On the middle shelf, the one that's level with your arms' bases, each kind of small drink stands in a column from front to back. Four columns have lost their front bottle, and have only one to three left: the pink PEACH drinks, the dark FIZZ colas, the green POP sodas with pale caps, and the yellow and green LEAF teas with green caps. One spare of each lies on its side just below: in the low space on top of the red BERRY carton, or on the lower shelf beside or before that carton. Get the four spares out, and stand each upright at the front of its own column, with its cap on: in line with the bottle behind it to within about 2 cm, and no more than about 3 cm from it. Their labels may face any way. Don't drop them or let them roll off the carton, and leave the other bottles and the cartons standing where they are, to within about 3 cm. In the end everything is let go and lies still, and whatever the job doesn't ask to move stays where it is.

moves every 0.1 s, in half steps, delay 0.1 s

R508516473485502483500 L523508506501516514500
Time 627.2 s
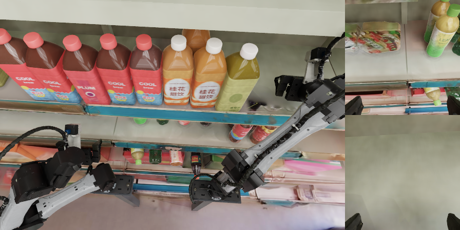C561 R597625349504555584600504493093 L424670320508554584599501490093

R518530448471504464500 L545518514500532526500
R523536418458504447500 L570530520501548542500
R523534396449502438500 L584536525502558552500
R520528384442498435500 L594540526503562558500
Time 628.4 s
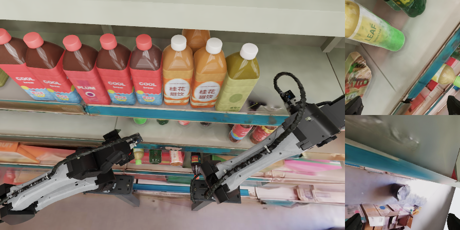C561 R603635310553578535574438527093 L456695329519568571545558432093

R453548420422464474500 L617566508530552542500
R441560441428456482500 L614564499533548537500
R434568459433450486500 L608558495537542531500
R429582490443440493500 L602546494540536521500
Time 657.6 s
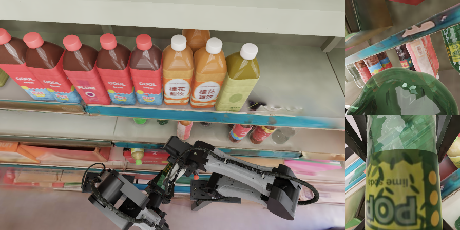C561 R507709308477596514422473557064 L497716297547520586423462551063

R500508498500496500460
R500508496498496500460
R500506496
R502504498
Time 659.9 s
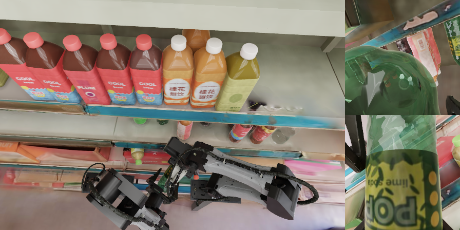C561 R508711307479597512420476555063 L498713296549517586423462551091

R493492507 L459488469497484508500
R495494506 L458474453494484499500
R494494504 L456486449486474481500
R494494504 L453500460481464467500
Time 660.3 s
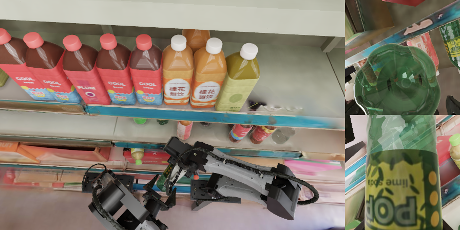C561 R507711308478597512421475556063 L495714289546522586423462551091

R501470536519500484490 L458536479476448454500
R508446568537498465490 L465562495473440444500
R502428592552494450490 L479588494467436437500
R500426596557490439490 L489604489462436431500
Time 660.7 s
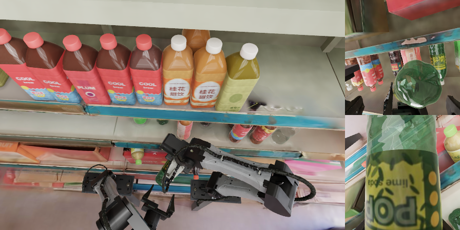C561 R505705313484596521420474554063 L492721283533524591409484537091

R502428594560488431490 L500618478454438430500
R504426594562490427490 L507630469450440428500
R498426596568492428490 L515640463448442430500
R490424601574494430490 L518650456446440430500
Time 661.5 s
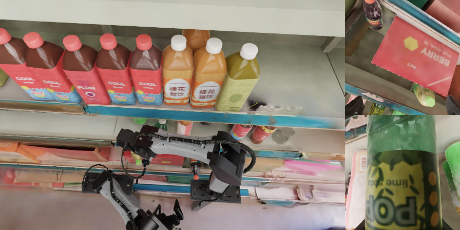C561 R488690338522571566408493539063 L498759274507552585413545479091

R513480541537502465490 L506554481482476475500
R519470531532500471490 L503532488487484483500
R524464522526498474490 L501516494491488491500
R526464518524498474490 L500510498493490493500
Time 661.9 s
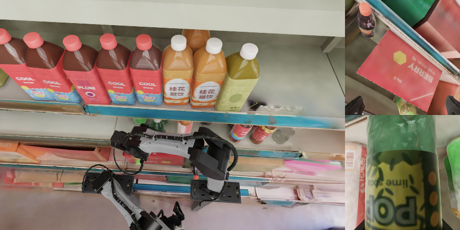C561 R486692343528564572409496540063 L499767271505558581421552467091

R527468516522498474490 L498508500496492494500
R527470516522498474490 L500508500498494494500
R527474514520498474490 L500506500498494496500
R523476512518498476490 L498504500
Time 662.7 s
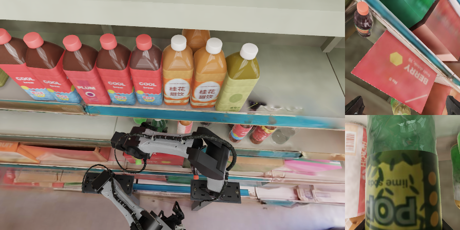C561 R488689344533555576408501539063 L499768271503560580424554463091

R504496504
hold
hold
hold
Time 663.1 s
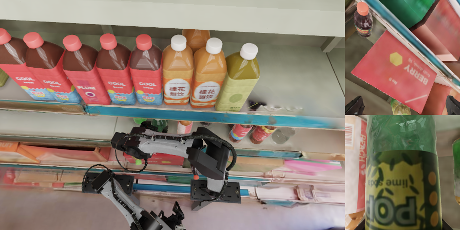C561 R489688345534552578408502539063 L499768271503560580424554462091

hold
hold
hold
hold
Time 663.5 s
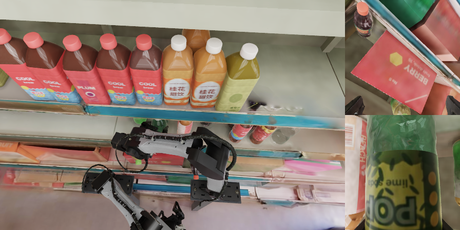C561 R489688345534552578408502539063 L499768271503560580424554462091

hold
hold
R495506516502498506490
R489514533507498509490
R495518543507498507490
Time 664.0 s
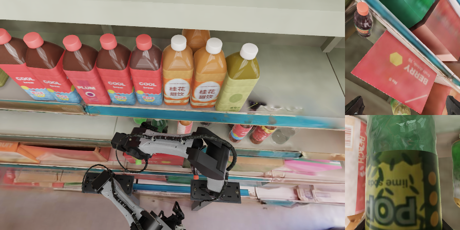C561 R488689345533552579407502538063 L499768271503560580424554462091

R504514548506502505490
R503514534506502503490
R496512520506500503490
R491514511504498504490
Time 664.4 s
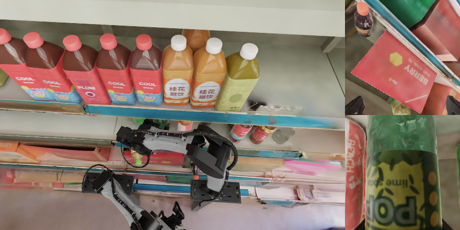C561 R490693350534552578408501539063 L499768271503560580424554462091

R493514507
R493510507
R492506505
R492504505
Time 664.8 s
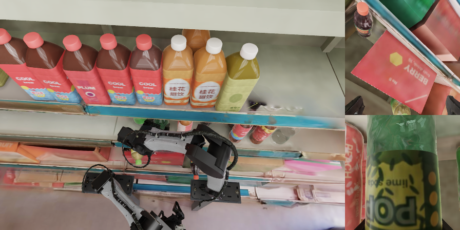C561 R490695351533552579408500538063 L499768271503560580424554462091

R494504504
R494504504
R494502504
R494502504
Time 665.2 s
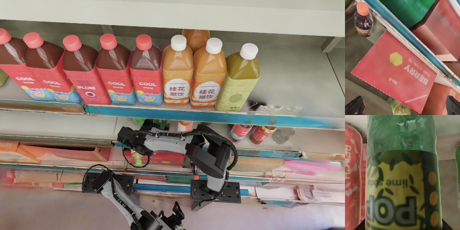C561 R490695351532552579408499538063 L499768271503560580424554462091

R496502504
R496502502
hold
hold
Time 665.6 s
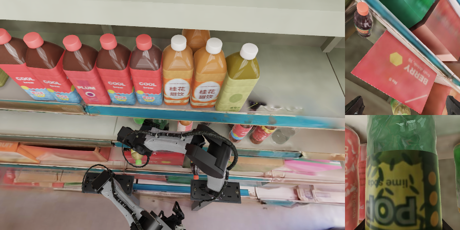C561 R490695351532551580408498538063 L499768271503560580424554462091

hold
hold
hold
hold
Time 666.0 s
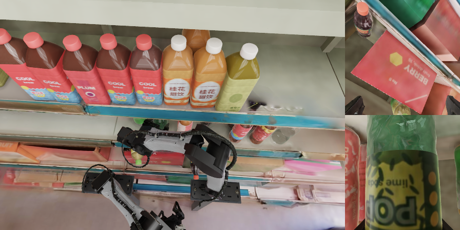C561 R490695352532551580408499538063 L499768271503560580424554463091

R500498500500500500529
R500498500500500500529
R498500500500500500525
R498516494490500503500
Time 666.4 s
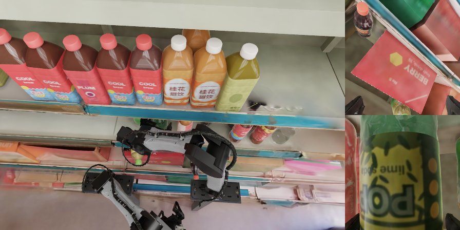C561 R490692353533546582408498538090 L499768271503560580424554463091

R499522490486500503500
R499522490486500503500
R497522490488498503500
R504514476488502499500
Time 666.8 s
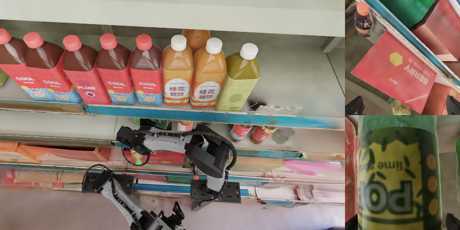C561 R489693353533547582408498538091 L499768271503560580424554463091

R511506463487504493500
R499492444490504497500
R484484431490502503500
R477474418486500523500
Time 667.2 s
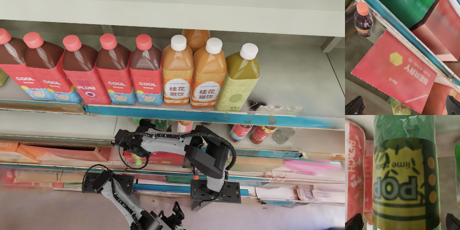C561 R488692348533551580408499539091 L499768271503560580424554463091

R479466411483498540500
R493450414477496558500 L504520506487488483485
R499432418474494574500 L507540511475474464485
R504426425473490583500 L510552529464456449492
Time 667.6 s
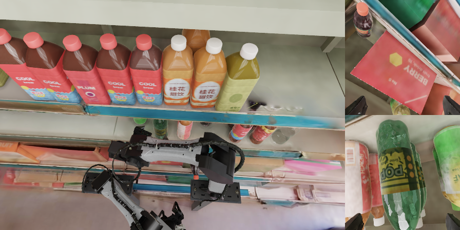C561 R483687336521560577408486536091 L499768271503560580425554462085

R496436430471488583500 L519554535457442437500
R483436437473484583500 L538550525450436428500
R471430444475484584500 L553550514445436422500
R468416454477484588500 L563550507443436420500
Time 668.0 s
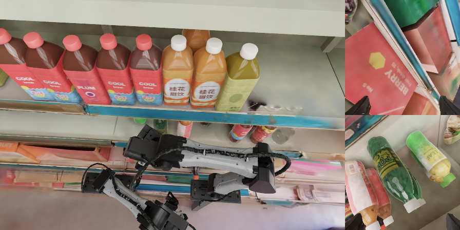C561 R486669325484570569422448535091 L495777283496570571451561437077

R465400463480486592500 L567550507443436420500
R466384473484488596500 L575548504443436422500
R464372481486490597500 L585546503441438423500
R467358487488490599500 L596540502440438425500
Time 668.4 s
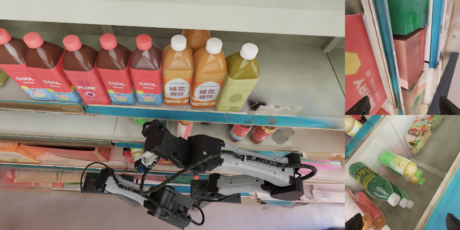C561 R485653320449560562450421536091 L496785290497584554492554416077

R469344489490490601500 L601538504440438429500
R473328490493490605500 L607534509438440431500
R479310490495488609500 L603532512438442435500
R489294491497488611500 L596528520439442441500
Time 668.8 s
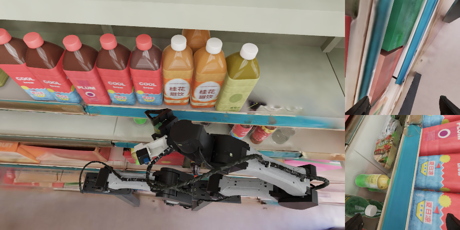C561 R485634320427535559488409539091 L506792296508594532533528410077

R499278490499486612500 L598520524439442443500
R509278489503486608500 L607508533443438444500
R519284488505486604500 L618500542447432446500
R521324488505488584500 L615494555460424453500
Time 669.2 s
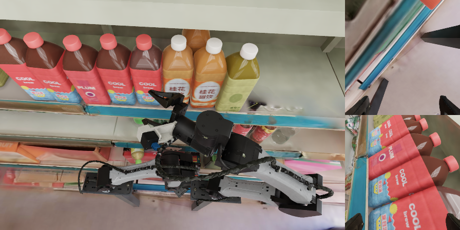C561 R485609320418499557529414541091 L514797304520597512565496424077

R519362490503490566500 L604492564469418462500
R511408493504492546500 L587490561480416472500
R507438493503492532500 L573490556484416481500
R507456491504494522500 L554490542491430487500
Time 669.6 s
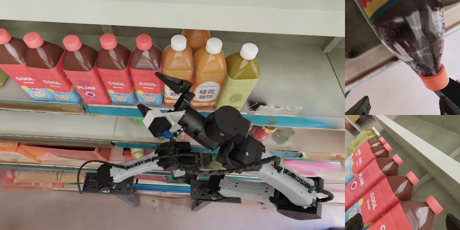C561 R487594320420479556549423542091 L526798313531595510585478452077

R507462491503494518500 L541492533495444490500
R507464491505496516500 L520494522497462492500
R507464491505496516500 L511498515500476494500
R507468493505498514500 L509496509500486494500
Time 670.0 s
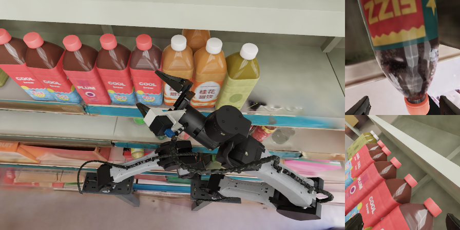C561 R487592320420477555551425543091 L533797318530594515594474478077

R508474495503498512500 L513494509501492492500
R506484498503500508500 L519492508503494490500
R502492500 L521492510503496490500
L521492508503496490500
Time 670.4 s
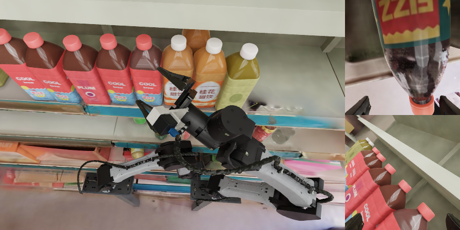C561 R488589319421471553555428542091 L532797318528595515595475483077

R500504500 L517494507501498492500
R498506500 L512494505501500494500
R498506500 L508496503
R498506502 L504498502
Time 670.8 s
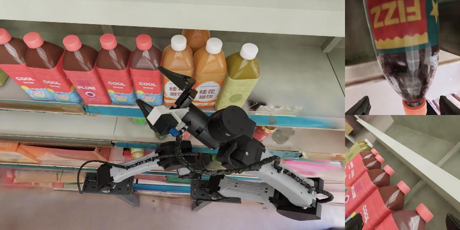C561 R488588319421469553556428542091 L534797318531594517594472484077

R500506502
R500506502
R498506500
R498506500
R500506502
R500506502
R500506502
R498506500
R498506502
R498506502
R498504502
R498504500
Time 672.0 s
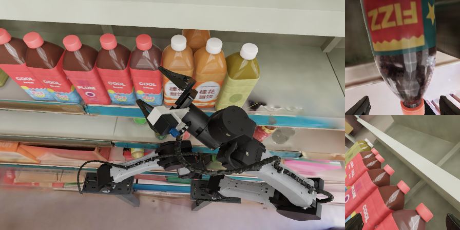C561 R488588319421470553556428542091 L534796319532593517594471484077

hold
hold
hold
hold
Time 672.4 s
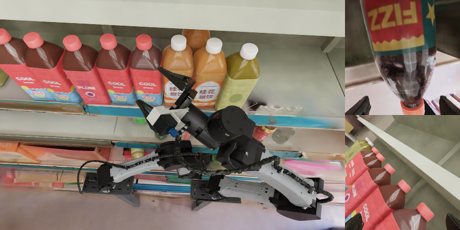C561 R488588320421470553555428541091 L534796319532593517594471484077

hold
L508506525512492501500
L516514551526484502500
L520520569536478501500
L512524573540472503500
L500524568538472503500
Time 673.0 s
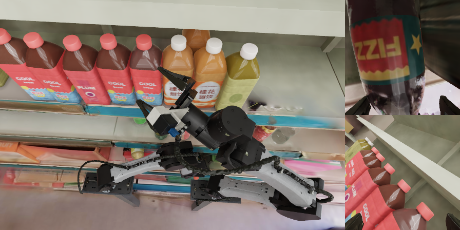C561 R488588320421470554555428541091 L539798325532590529595472485077

L497520562536472503500
L496512548528476500500
L495506535520482500500
L496500522514486499500
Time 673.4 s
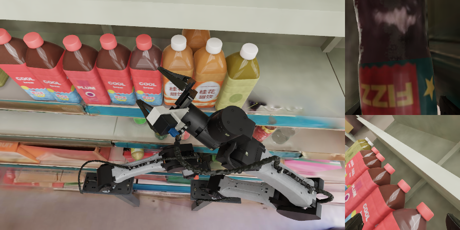C561 R488588320421470554555428541091 L539802333526585545596475490077

L497498514508490497500
L501496510506492498460
L503496508504494498460
L502498506504494498460
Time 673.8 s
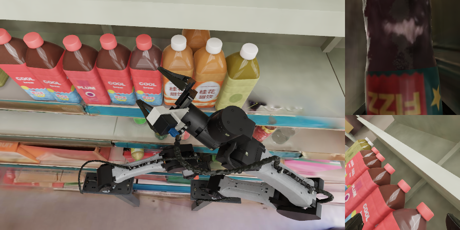C561 R488588320421470554555428541091 L538802335525584549597476492062

L502498506504494496460
L502498506504494498460
L519468506505500494490
L535436507505506490490
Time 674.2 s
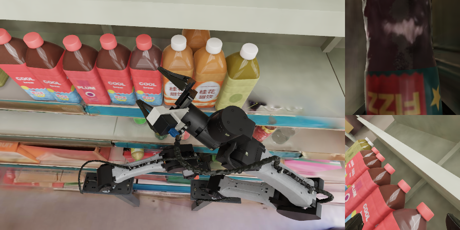C561 R488588320421470554555428541091 L538802335524584549597476494062

L527430490495512492490
L524426472486516495490
L533418457475518488490
L532414449469516487490
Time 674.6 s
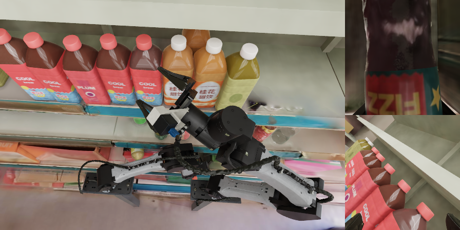C561 R488588320421470554555428541091 L536800331524587543597477492062

L521414442465516487490
L515416439463518489490
L505416439469532495490
L495412442478546500490
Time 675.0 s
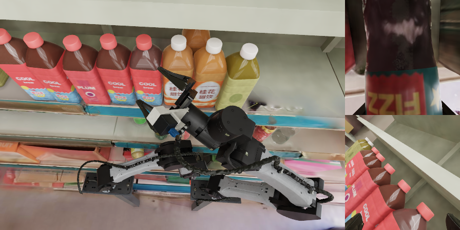C561 R488588320421470554555428541091 L531795322523594526597479490062

L484410447487566507490
L472410452493580513490
L466408455495590514490
L460408457495596516490
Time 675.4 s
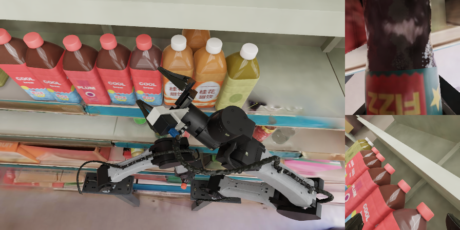C561 R488588320421470554555428541091 L522787315517598512593488467062

L455404460493600517490
L451400460492602519490
L443390467490602521490
L439382471488602523490
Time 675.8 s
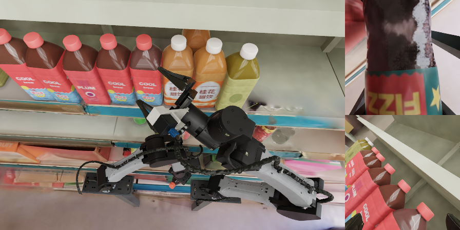C561 R488588320421470554555428541091 L512775310506600504571498430062

L444366481490596519490
L449356488489592517490
L462352497491578513490
L472354502493568509490
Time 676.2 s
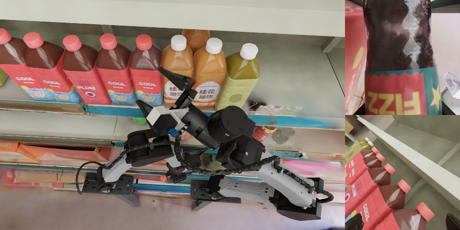C561 R488588320421470554555428541091 L506757309497600501535502406062

L486354505497556506490
L503348508500548502490
L525338512506542496490
L536332517511540493490
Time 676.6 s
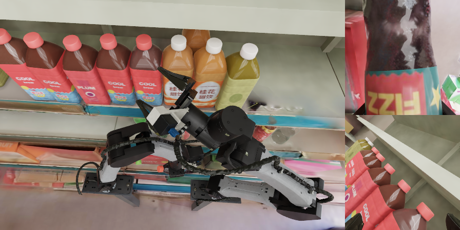C561 R488588320421470554555428541091 L505738311493600503510504401062

L546332526520542494490
L549334534528544496490
L549346540536550501490
L546354546545554504490
